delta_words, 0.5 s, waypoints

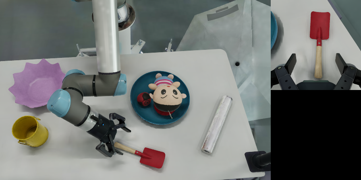R -33 824 201, 66 72 -24, -31 -3 -95, 88. Camera 887, 0 89 46, 100 -1 0

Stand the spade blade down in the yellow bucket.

R left 12 down 10 near 6 tipaway 1 cw 2 tipright 1
